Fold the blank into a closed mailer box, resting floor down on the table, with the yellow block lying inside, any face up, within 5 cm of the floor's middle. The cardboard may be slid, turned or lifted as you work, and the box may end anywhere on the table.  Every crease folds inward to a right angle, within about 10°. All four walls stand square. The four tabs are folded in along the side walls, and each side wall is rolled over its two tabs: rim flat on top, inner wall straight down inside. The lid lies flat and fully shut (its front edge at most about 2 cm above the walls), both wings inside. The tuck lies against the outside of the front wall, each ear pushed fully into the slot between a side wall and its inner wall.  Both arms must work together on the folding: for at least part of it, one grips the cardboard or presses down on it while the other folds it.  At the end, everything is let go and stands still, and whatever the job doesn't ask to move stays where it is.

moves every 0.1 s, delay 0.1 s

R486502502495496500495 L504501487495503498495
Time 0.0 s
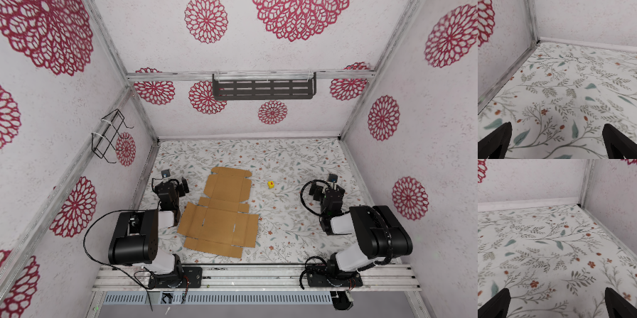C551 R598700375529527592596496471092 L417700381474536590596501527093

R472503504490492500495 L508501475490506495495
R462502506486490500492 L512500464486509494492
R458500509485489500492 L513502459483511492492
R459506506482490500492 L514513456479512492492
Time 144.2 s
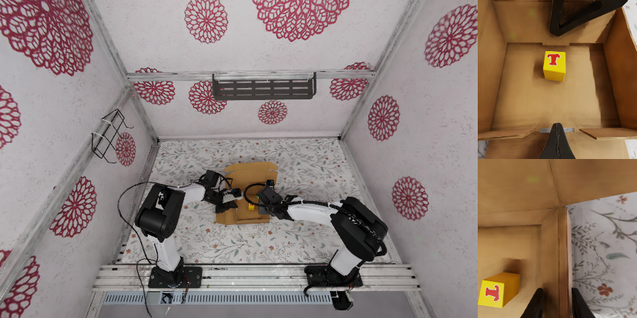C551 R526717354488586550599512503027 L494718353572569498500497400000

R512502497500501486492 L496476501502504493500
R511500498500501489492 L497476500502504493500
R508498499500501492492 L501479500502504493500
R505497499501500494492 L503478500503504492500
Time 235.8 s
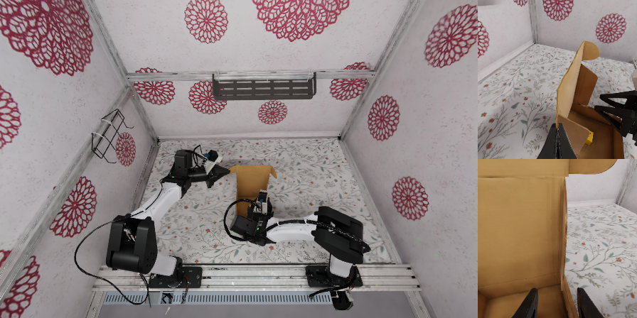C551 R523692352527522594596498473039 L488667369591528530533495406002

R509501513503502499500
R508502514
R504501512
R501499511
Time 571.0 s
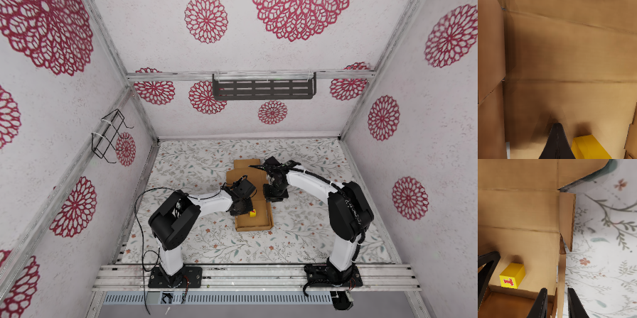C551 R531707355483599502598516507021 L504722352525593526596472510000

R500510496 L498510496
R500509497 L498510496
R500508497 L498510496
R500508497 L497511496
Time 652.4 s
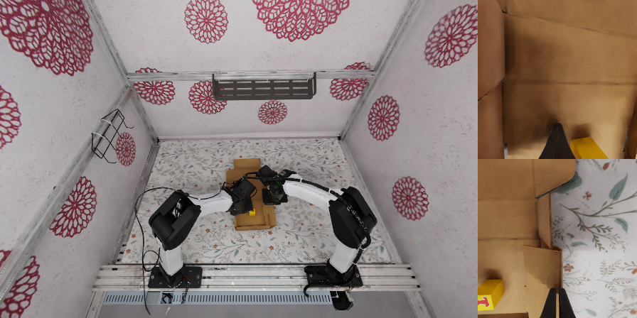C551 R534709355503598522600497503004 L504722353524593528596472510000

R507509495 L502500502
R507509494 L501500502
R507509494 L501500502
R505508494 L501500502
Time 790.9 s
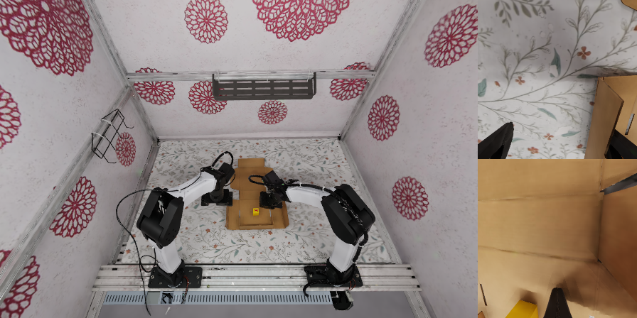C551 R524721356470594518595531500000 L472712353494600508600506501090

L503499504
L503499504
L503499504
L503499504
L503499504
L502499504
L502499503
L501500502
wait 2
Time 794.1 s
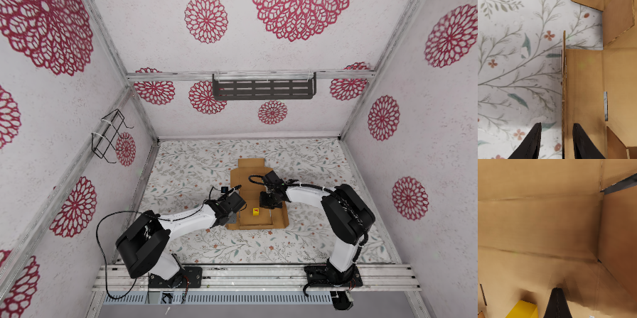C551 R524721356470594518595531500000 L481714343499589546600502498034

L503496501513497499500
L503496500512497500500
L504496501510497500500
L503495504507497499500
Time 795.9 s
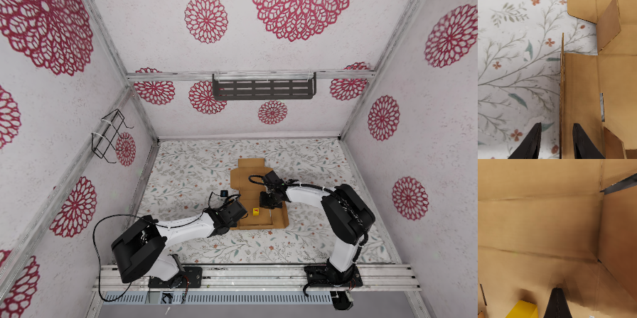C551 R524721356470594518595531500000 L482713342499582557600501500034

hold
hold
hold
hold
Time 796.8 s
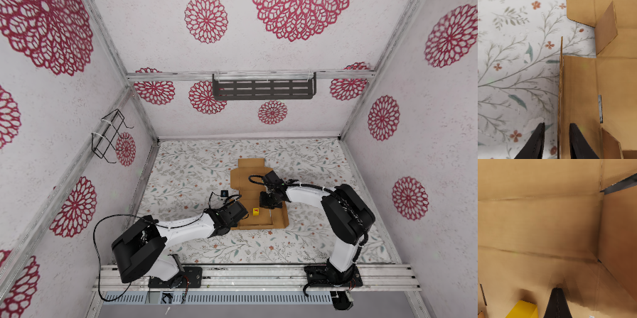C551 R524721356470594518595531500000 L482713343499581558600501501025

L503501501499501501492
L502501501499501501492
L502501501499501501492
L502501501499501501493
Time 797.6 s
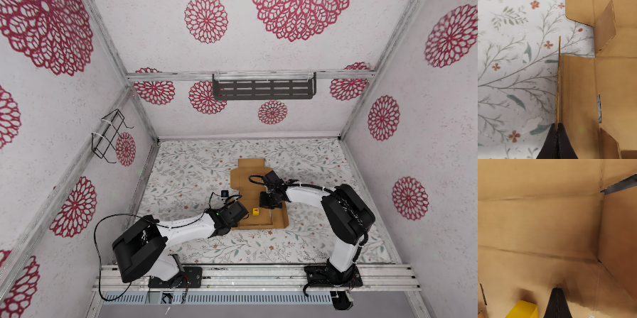C551 R524721356470594518595531500000 L483713343499581558600501500003

hold
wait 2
L500501501500500499506
L500502501
L500504501500500497500
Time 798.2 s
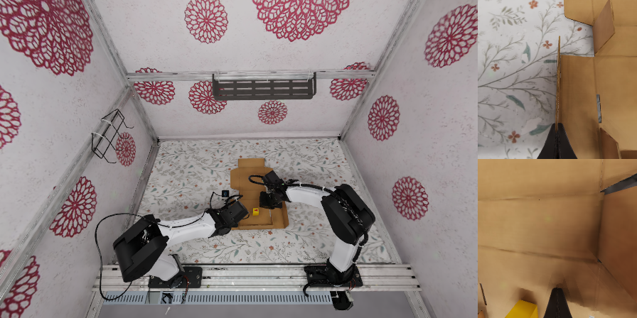C551 R524721356470594518595531500000 L483713343499582558600502499002

L501505500500500497500
L501507500500500496500
L500508500500500495500
L500508500500500495500
L500508500500500495500
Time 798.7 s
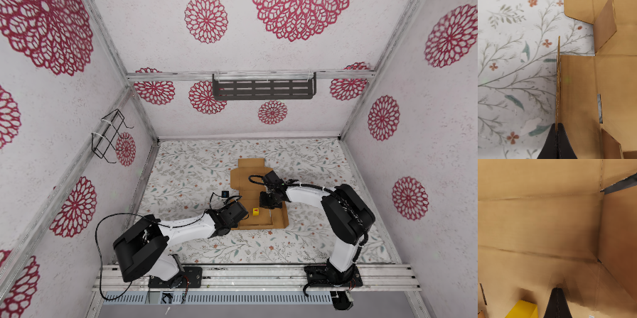C551 R524721356470594518595531500000 L483715343500581558600500499002

L500506500500500495500
L501504500500500496500
L501503500500500496500
L501503500500500496500
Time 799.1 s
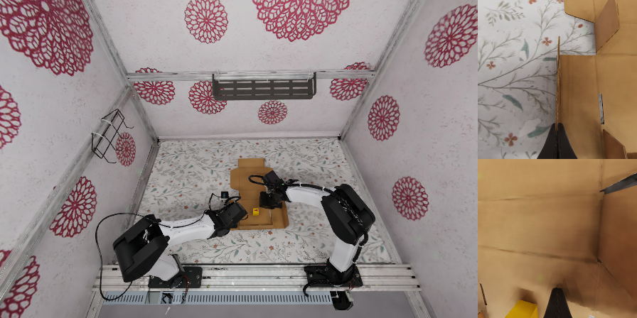C551 R524721356470594518595531500000 L482715342501581558600499499002

L501503500500500496500
L500503500500500496500
L501503500500500496500
L501503500500500497500
L501503500
L501503500
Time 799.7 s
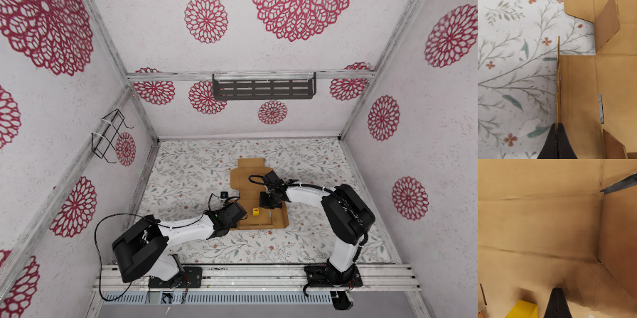C551 R524721356470594518595531500000 L482715342502581558600498499002

L501503500
L501503500
L501503500
L501503500
L501503500
L501503500
L501503500
R500497500 L501502500
R500493500 L501501500500500500500
R500490500
R499486500
R499485501
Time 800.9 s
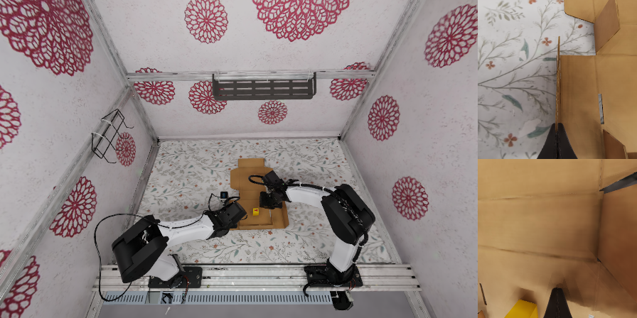C551 R524721356470594517595530500000 L482715342502581558600498499002

R498485503
R497484504503500502500
R496484505503500502500
R496483506504500503500
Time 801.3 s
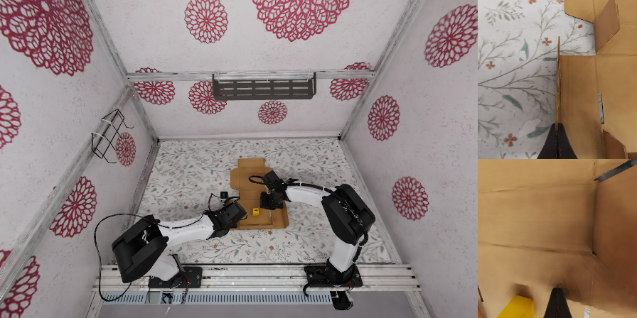C551 R525721355472595515596529499000 L482715342502581558600498499002

R495482506504500503500
R495477507504500503500
R495472507504500503500
R494467508505500503500
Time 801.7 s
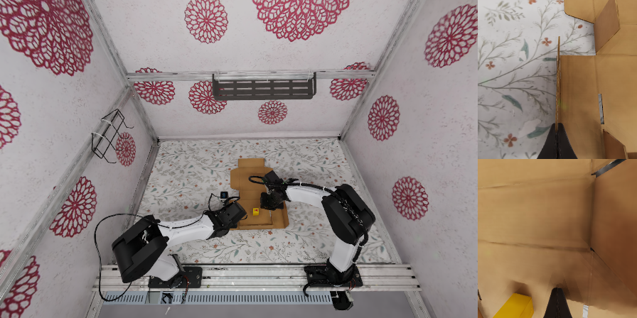C551 R526721354473595513596527499000 L482715343502581558600498499002

R492462510506500504500
R491460512507500505500
R492460511507500505500
R497463514505499506530
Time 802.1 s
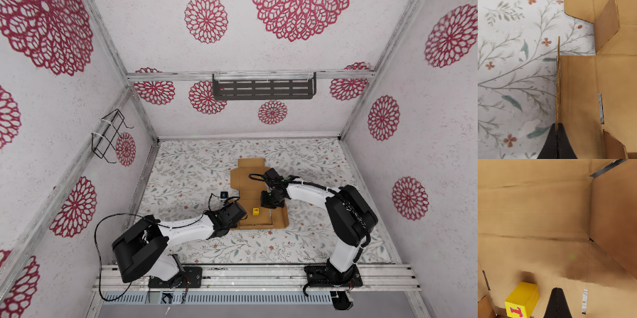C551 R526716354474596512596527498000 L482715343502581559600498499002

R503465518504498507530
R506466521503497508519
R509467523503497508500
R508468521502496508500
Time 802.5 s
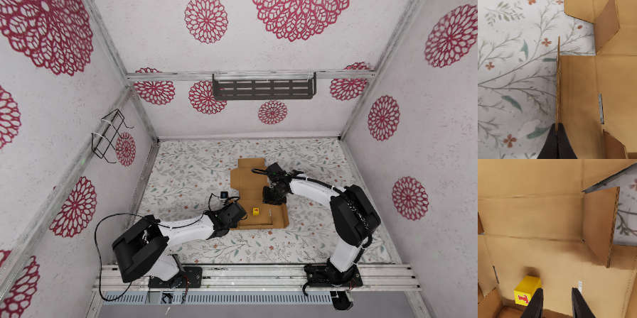C551 R529711357472595511596528498029 L483715343502581559600498499002

R507470519502495508500
R507472519501495508500
R508476518500495508500
R508482518500495509500
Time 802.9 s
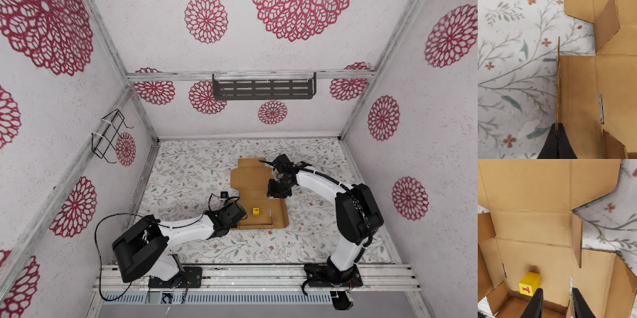C551 R533705362467594509594533499029 L483715343502581559600498499002

R508486517500495510500
R507489517501496510500
R506488519502496511500
R505487520503496512500
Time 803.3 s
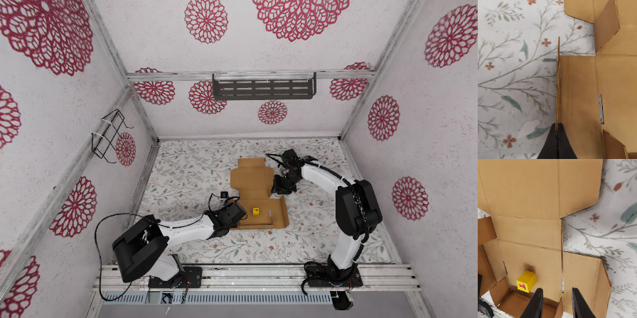C551 R538705365462592504592538499029 L483715343502581559600498499002

R505487522503496512500
R504487521503496512500
R503487519503497511500
R501487516504497510500
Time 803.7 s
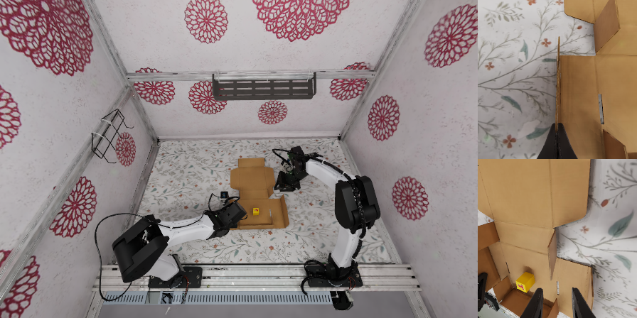C551 R542705369455589502589545498029 L483715343502581559600498499002

R499486513504497508500
R498486514504497507500
R499486515504498507500
R502487515504498508500
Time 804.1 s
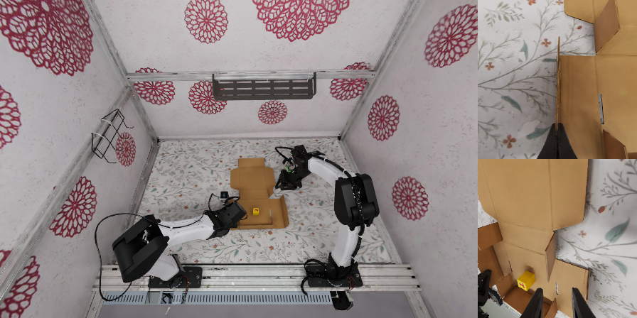C551 R543705371451587500587549499029 L483715343502581559600498499002

R503488515504499508500
R501488514504499507500
R498487512505498506500
R496487510505498505500
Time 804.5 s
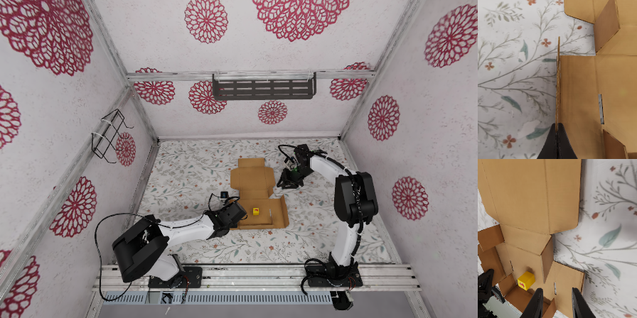C551 R545705373448586500586552499029 L483715343502581559600498499002

R496487510505499505500
R497487510505499504500
R497487510505499504500
R497487510505499504500
R497487511505500504500
R497487511505500504500
R497488511505500504500
R497488511505500504500
R497488510505500504500
R497488510505500504500
R497488510505500504500
R497488509504500504500
R497488509504500504500
R497488509504500504500
R497488510505500504500
R497488510505500504500
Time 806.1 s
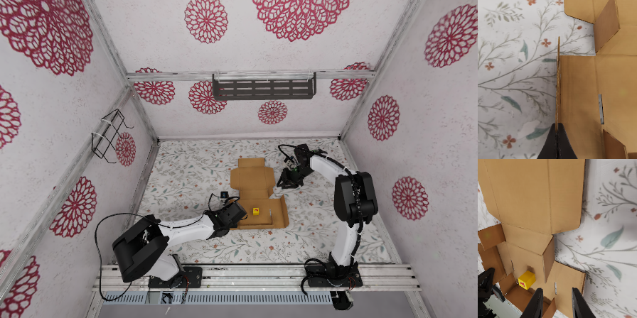C551 R544705373448585499585552500029 L483716343502581559600498499002

R498489509504500503500
R498489509504500503500
R498489509504500503500
R498491508504500503500
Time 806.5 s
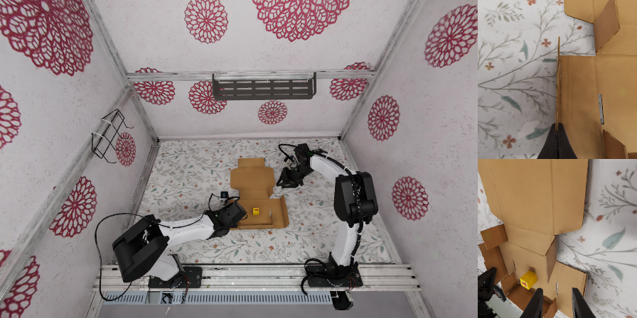C551 R544704373447585500585553500029 L483716343502581559600498499002

R499491507504500503500
R499492507503500503500
R499492507503500503500
R499492507504500502500
R499492507504500502500
R499492507503500502500
R499492507504500502500
R499492507504500502500
R499492507503500502500
R499492507504500502500
R496494507503499499500 L500501500
R492496507502499495500 L501501501
R490499507501499491500
R489501506500499488500
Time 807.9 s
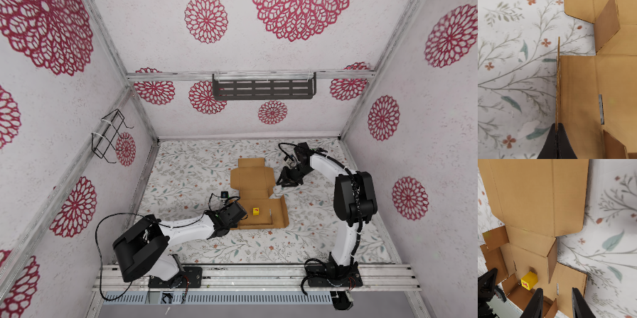C551 R544704374448585500585552501029 L483716343502581559600498499002

R489503504500499487500
R492504504499500486500
R494504504499501486500
R494504504499501486500
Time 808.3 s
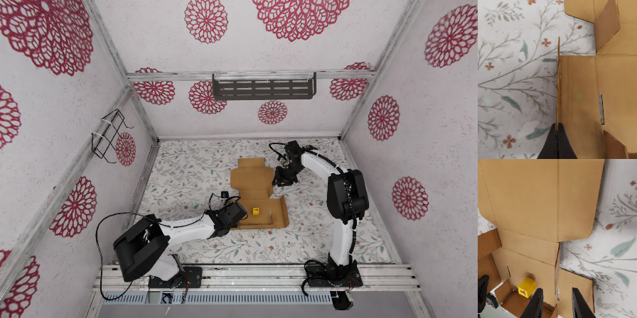C551 R539705375458591497591542503029 L483716343502581558600498499002

R497502503500502489500
R500500503501502493500
R503498503501502496500
R502497505502502498500
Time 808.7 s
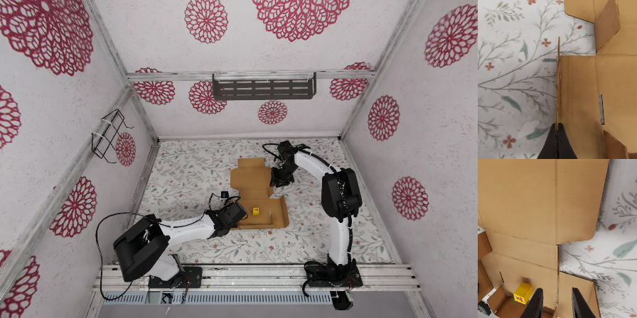C551 R538707375467594495594533503029 L483716343502581558600498499002

R500499505
R498502505
R497504505
R497507504
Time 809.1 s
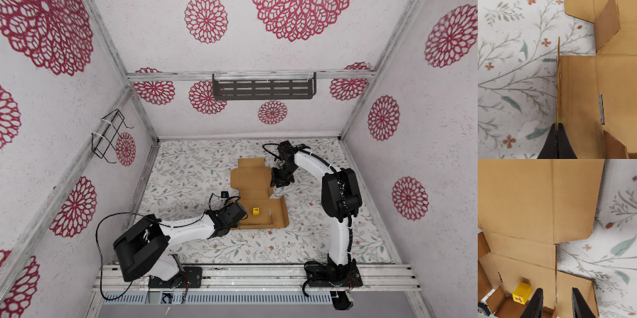C551 R538707375467594495595533502029 L483716343502581558600498499002

R497507504
R497509503
R496509504
R496507504
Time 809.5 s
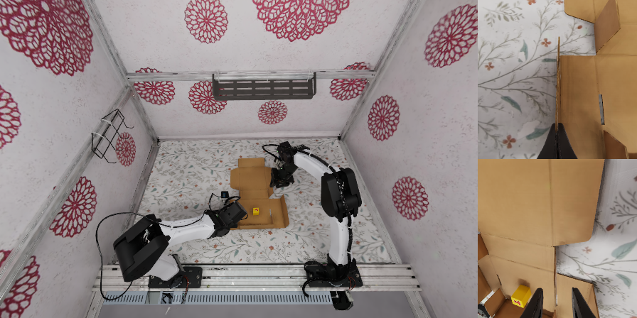C551 R538709375468594495595533501029 L483716343502581558600498499002

R496508504
R495509504
R496508503
R497506503
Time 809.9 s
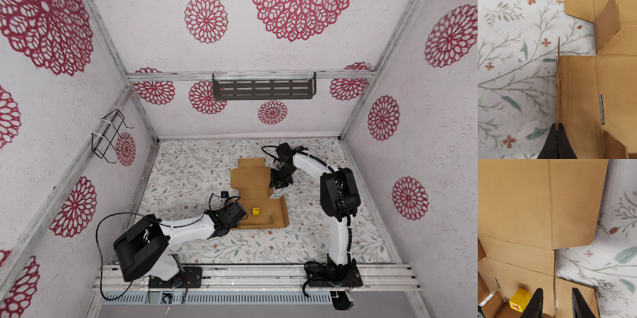C551 R537711375468594495595532501029 L483716343502581558600498499002

R498503504
R498502504
R498501504
R498501504
R498502504
R498501504
R498501504
R498501504
R498502504
R498502504
R498501503
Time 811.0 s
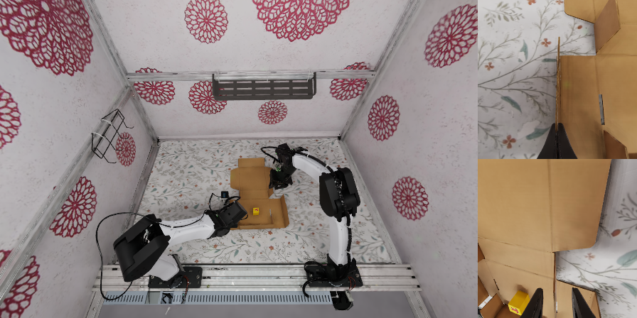C551 R537712375468595496595532501029 L483716343502581558600499499002

R499501502
R499501502
R499501502
R499501502
R499501502
R499501502
R499501502
hold
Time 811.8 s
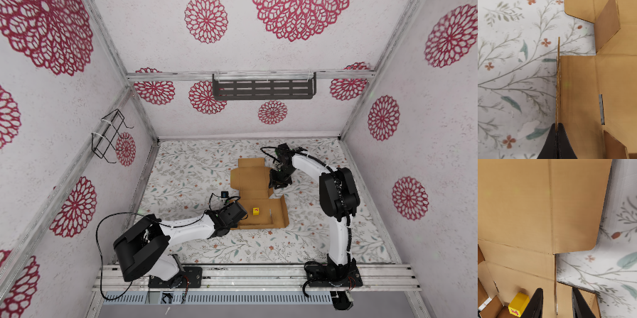C551 R536712376468595497595532501029 L483716343502581558600499499002

hold
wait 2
R500501500500500500495
R500502499500500500495
R500502499500500500492
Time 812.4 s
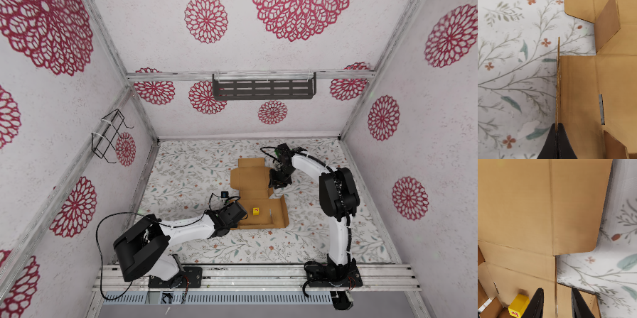C551 R536712376468595497595532501027 L483716343502581558600499499002

R500502499500500500492
R500501500500500500492
R500500501500500500492
R500500500500500500492
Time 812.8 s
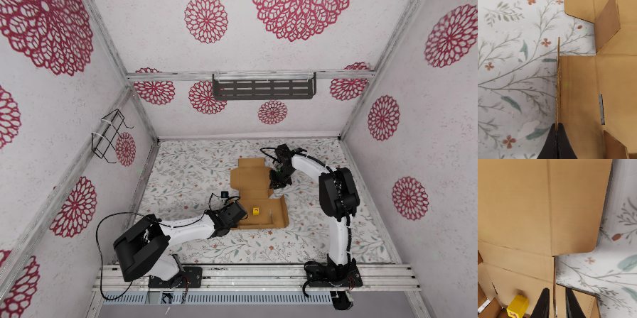C551 R536713376468595497595532501015 L483716343502581558600499499002

R500500500500500500494
R500500501500500500495
R500500501500500500495
R500499500500500500495
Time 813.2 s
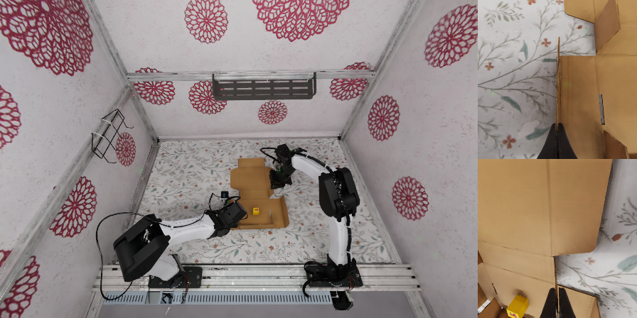C551 R536713376468595497595532501004 L483716343502581558600499499002

hold
hold
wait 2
R500499500500501495506
R499499500500501491500
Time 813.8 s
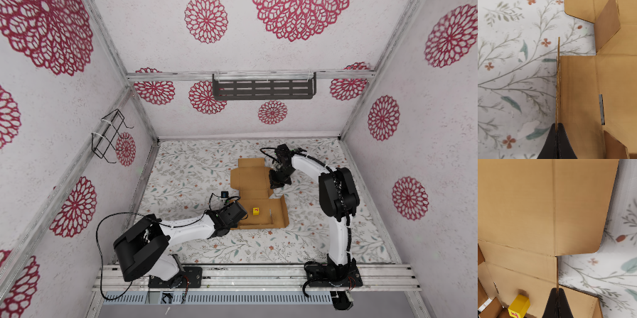C551 R536712376467594497594533502002 L483716343502581558600499499002

R497499501500501487500
R497499501500501485500
R498499500500501484500
R498499500500501483500
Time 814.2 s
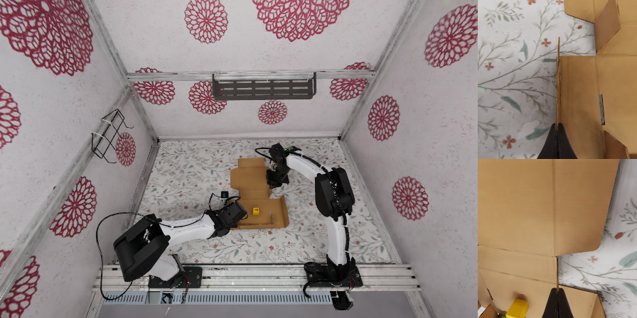C551 R534712376479598497598521502002 L483716343501581558600499499002

R497500500500501483500
R497500500500501483500
R498500500500501484500
R498500500500501484500
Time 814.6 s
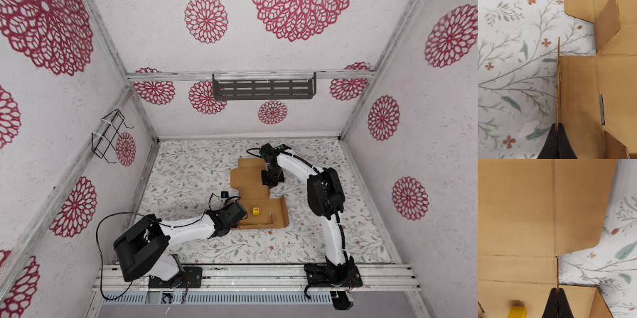C551 R533712376496600498600504502002 L483716343501581558600498500002

R499500500500500489500
R500500500500500494500
R502499499503500498500
R501498499506500500500
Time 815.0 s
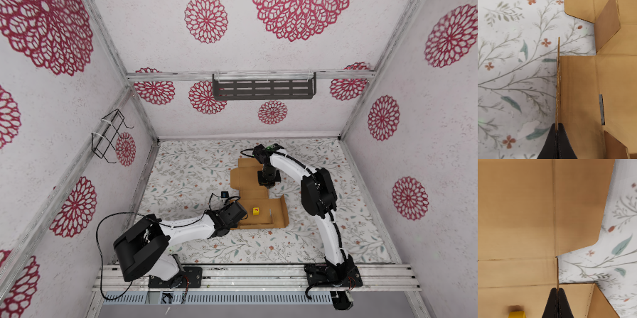C551 R532712376506600498600494502002 L483716343501581558600498500002

R502497497510500500500
R501497497513500500500
R501496496514500499500
R501496496514500499500
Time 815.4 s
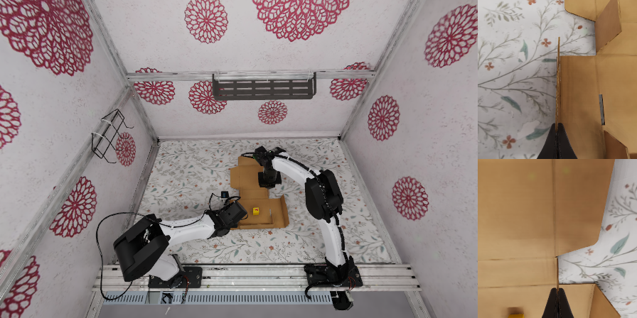C551 R532711375506600508600494502002 L483716343501581558600498500002

R501496496514500499500
R501497495514500500500
R501497495514500500500
R501497495514500500500
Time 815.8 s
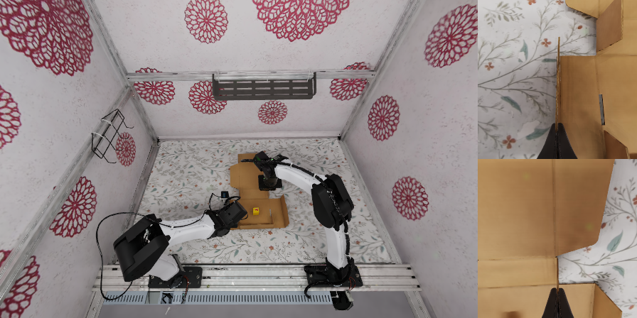C551 R532710373506597522600494501002 L483716343501581558600498500002

R501497495514500500500
R501497495514500500500
R502497494514500500500
R502498494514500500500
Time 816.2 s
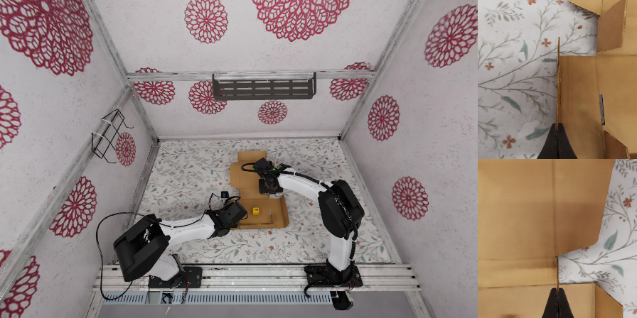C551 R532709371506593536600494500002 L483716343501581558600498500002

R502498494514500500500
R502498494514500500500
R502498494514500499500
R502499493514500499500
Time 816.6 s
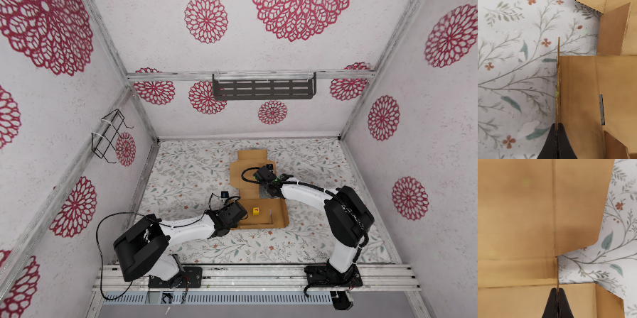C551 R532708369505587550600495499002 L483716343501581558600498500002

R503499493514500499500
R503499493513500500500
R503500493513500500500
R503500493513500500500
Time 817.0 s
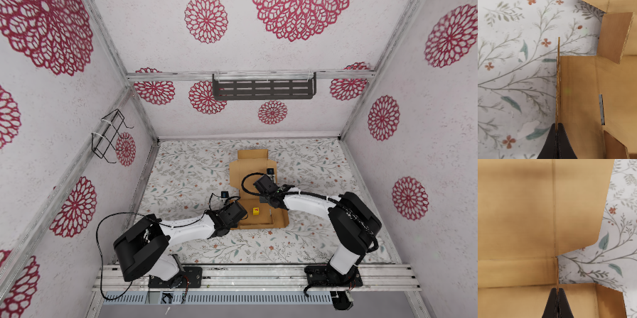C551 R532708367505578562600495498002 L483716343501581558600498500002

R503500493514500499500
R503500493514500499500
R503500493513500499500
R503501494513500500500
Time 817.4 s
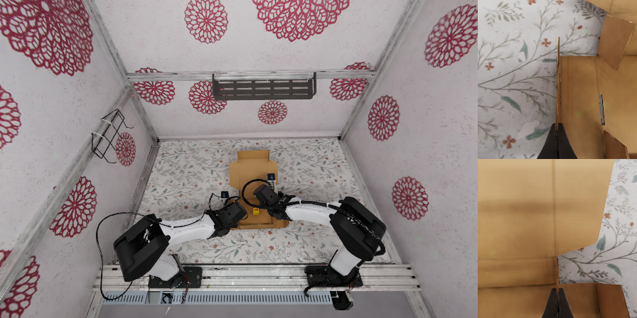C551 R532708365506568573600495497002 L483716343501581558600498500002

R503500496509499500500
R503500498505499499500
R502500499
R502500499
